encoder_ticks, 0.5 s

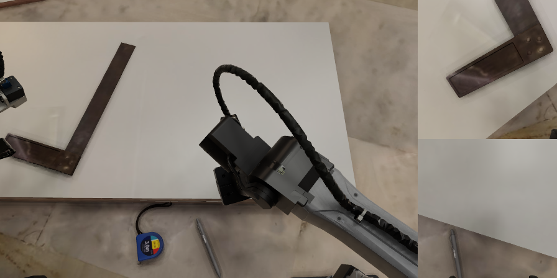R joints 47 84 79 -70 4 33, 214 -93 180, 23 15 -96, 26 -96 -8, 51. L joints 11 89 98 -85 3 61, 305 359 241, 25 -1 -97, -75 -63 -19, 93. Camera 53 -41 792, 38 0 -92, -3 -100 -1
2587,3004,2945,1255,2090,2418,51,2170,3061,3167,1081,2084,2747,93

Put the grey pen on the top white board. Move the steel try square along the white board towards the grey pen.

2751,3031,2886,1286,2129,2548,44,2155,3097,3165,1074,2073,2891,93
